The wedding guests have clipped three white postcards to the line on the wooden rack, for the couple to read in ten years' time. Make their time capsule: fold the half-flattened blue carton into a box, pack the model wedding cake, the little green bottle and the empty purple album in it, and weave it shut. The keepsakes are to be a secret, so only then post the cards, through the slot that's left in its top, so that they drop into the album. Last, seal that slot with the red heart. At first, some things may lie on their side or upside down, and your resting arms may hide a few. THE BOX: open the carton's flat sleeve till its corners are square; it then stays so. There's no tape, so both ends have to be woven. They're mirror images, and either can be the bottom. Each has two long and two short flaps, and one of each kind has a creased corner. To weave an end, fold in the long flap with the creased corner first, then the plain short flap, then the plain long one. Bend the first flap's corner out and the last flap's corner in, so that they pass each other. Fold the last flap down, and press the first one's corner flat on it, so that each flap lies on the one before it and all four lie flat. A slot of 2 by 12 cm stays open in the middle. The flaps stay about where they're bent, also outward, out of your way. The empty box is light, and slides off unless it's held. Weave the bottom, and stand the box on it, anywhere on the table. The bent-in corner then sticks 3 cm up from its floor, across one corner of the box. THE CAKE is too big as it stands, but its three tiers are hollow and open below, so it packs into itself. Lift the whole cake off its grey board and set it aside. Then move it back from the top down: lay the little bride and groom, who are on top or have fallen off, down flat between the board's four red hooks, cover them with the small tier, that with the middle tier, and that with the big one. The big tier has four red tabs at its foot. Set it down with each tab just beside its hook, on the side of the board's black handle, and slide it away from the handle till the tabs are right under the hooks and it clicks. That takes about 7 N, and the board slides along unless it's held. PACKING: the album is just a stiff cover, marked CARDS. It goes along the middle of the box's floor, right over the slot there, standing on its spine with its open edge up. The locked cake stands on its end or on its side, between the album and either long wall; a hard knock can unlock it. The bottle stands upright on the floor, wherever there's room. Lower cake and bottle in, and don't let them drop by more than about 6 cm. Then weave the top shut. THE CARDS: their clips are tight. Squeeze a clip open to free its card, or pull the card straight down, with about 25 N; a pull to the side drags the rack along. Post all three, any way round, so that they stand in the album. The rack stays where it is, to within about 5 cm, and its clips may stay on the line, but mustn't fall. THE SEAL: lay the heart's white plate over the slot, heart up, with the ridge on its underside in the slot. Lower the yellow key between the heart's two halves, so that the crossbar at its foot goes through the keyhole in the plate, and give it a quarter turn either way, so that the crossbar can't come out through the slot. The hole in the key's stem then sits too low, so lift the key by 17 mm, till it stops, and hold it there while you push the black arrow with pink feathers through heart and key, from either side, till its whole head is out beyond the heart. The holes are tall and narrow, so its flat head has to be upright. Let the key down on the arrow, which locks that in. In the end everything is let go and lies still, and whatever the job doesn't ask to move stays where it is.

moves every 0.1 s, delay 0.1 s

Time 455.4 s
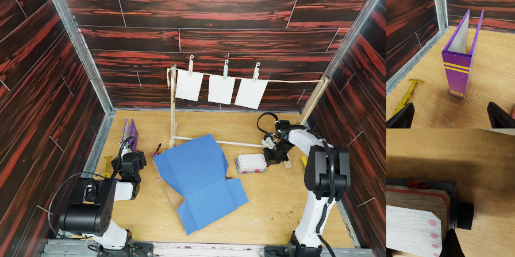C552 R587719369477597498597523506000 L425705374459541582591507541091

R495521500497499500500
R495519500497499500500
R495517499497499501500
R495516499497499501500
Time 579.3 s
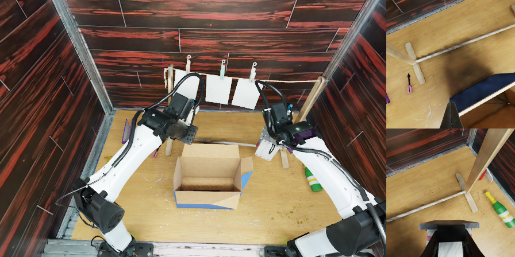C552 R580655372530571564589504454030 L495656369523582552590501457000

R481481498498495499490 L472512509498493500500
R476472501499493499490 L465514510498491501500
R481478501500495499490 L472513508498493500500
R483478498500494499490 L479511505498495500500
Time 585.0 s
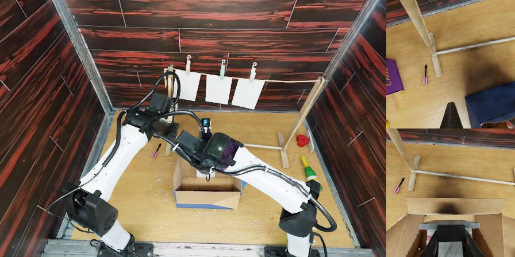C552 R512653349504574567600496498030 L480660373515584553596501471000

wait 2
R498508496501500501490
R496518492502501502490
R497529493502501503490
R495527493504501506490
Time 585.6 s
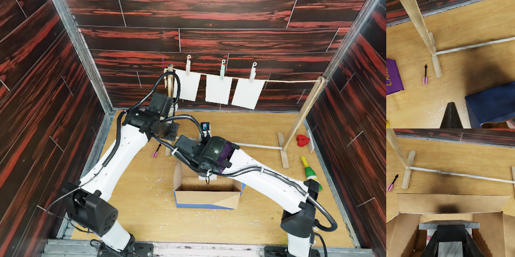C552 R513662347509575566599490497030 L480660373515584553596501471000

R496525500505501508490
R497524507505501509490
R495514509505501508490
R493513511504500508490
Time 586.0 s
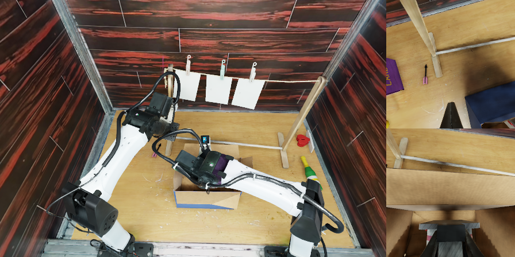C552 R515675346510574566599490496030 L480660373515584553596501471000

R492512512503499508490
R494520513502499506490
R494522512501498504490
R492516510501498504490
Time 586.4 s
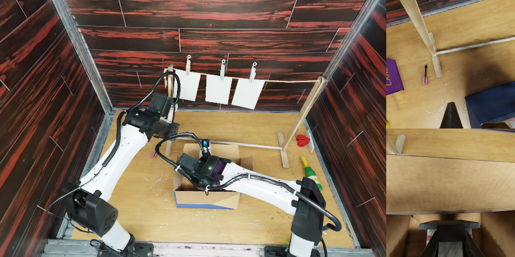C552 R515682349509574567600493495030 L480660373515584553596501471000

R491515507500497504490
R491516505500497504490
R493515503499497503490
R493514502499498502490
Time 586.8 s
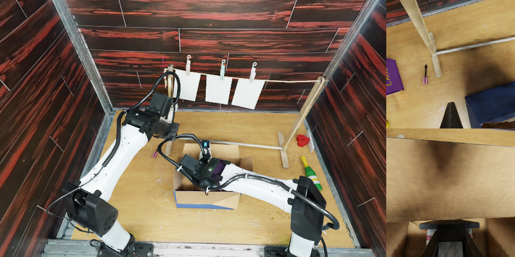C552 R515687351508573568600494495030 L480660373515584553596501471000

R493512501499498503490
R493514501498498502490
R495514500498498501490
R495514499498498501490
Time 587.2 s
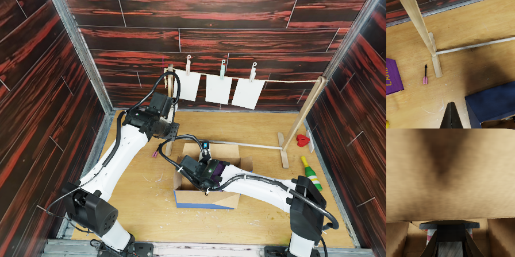C552 R514687351507572569600495495030 L480660373515584553596501471000

R495514499498498501490
R496514499497498501490
R496514498497498501490
R497509499498498501490
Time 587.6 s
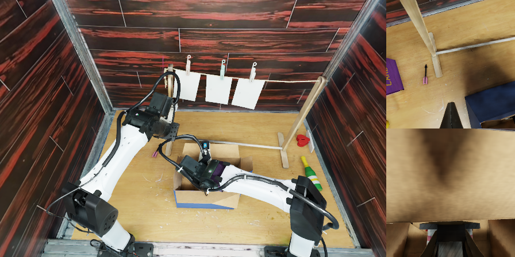C552 R514687352507571570600495495030 L480660373515584553596501471000

R498504500499499502490
R498504500499499502516
R498505500499499502516
R498505500499499502515
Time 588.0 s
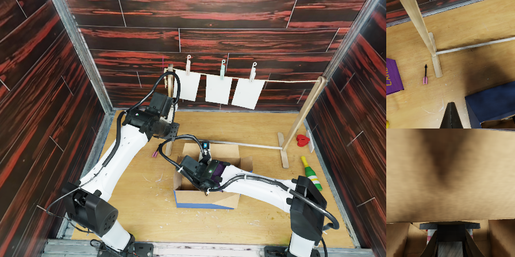C552 R514687352506571570600496495044 L480660373515584553596501471000

R498504499
R498503499
R499503499
R499503498
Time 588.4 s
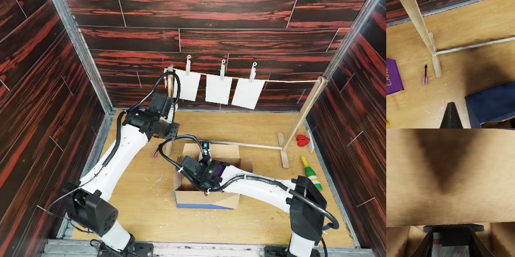C552 R514688352506571570600497495045 L480660373515584553596501471000

R499502498
R499501498
R499501498
R499501498
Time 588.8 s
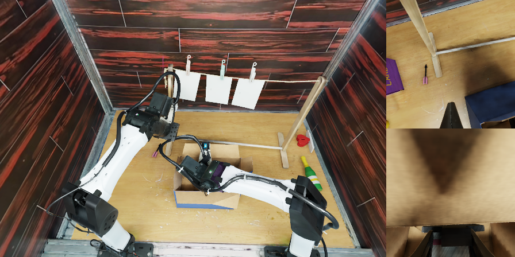C552 R514688352506571570600497495045 L480660373515584553596501471000

hold
hold
hold
hold
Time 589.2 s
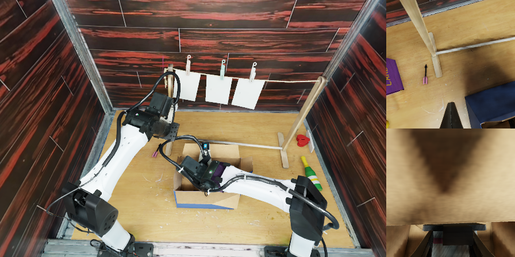C552 R513689352505572569600498496045 L480660373515584553596501471000

hold
R507493492498500497500
R514488484496501494500
R521474479493496490500
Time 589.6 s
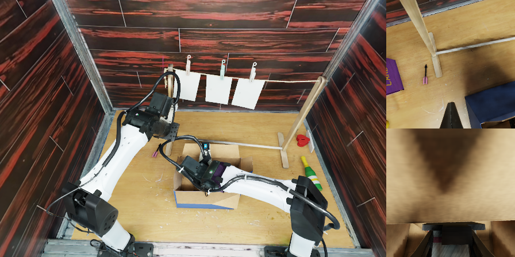C552 R515688350506573568600495496045 L480660373515584553596501471000

R523461478490491489500
R527448487489488490500
R533444497488487490500
R538449512487487491500
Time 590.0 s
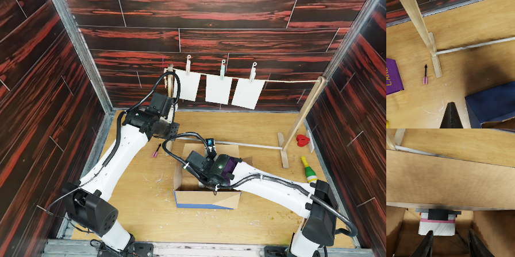C552 R521673347505578563599490505045 L480660373515584553596501471000

R540456522487488491500
R532470525488488493506
R523481525490488495506
R516492527491489496500
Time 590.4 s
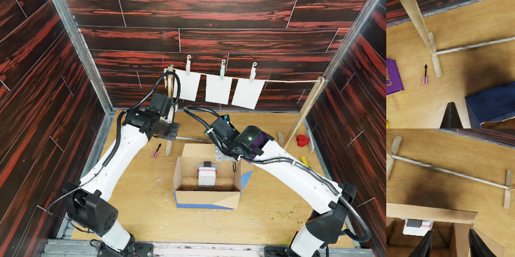C552 R535657357503582558599489511050 L480660373515584553596501471000

R506502519492491496500
R505509522493492497500
R509512527494492498500
R513510534495493500500
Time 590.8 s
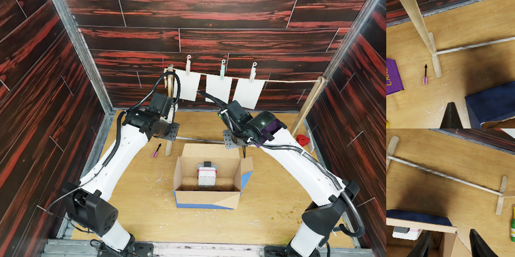C552 R540656364501585553598488518050 L480660373515584553596501471000

R508508530497494500500
R508511528498494501507
R510517526499493501507
R516521528499494502500
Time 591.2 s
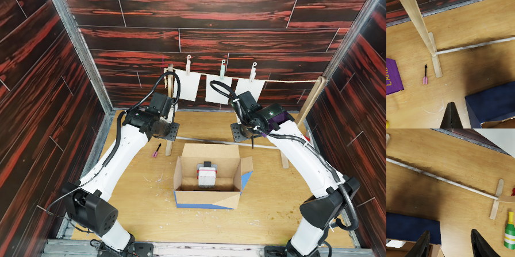C552 R547657371499586551597489521057 L480660373515584553596501471000

R522530524498496501500
R521528518499496501500
R518528512500496502500
R509514510502496503500
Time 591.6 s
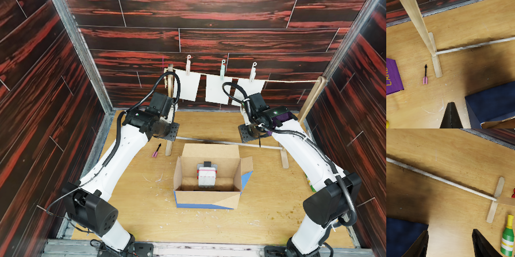C552 R559670376502589545597488521057 L480660373515584553596501471000

R506516510502498503506
R505521510502500502506
R511533508499501501500
R509526508
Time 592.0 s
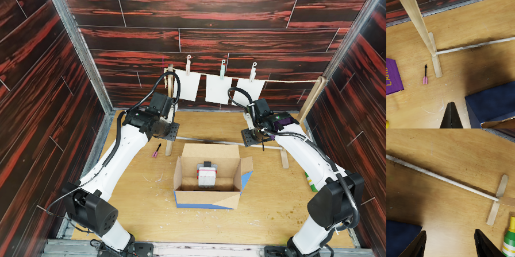C552 R563678376502590543597488521063 L480660373515584553596501471000

R508526509500503502500
R507529510500504502500
R509538508498506502500
R507529508498505502500
